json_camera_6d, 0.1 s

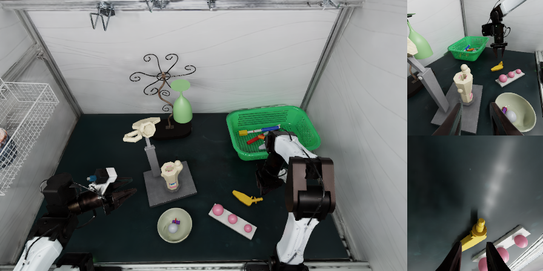R 224 206 899, -15 79 60, 17 62 -77, 32. L -227 157 726, 85 -25 47, 50 69 -53, 38. Camera 878, 0 -65 -76
{"right": {"position": [0.224, 0.206, 0.899], "rotation": [0.973, 0.012, 0.229, 0.173, 0.618, -0.767], "gripper": 0.032}, "left": {"position": [-0.227, 0.157, 0.726], "rotation": [0.190, -0.679, -0.709, 0.495, 0.690, -0.528], "gripper": 0.038}}

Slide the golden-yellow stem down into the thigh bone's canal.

{"right": {"position": [0.224, 0.213, 0.890], "rotation": [0.979, 0.069, 0.194, 0.108, 0.632, -0.767], "gripper": 0.031}, "left": {"position": [-0.227, 0.157, 0.726], "rotation": [0.190, -0.681, -0.707, 0.495, 0.689, -0.530], "gripper": 0.039}}
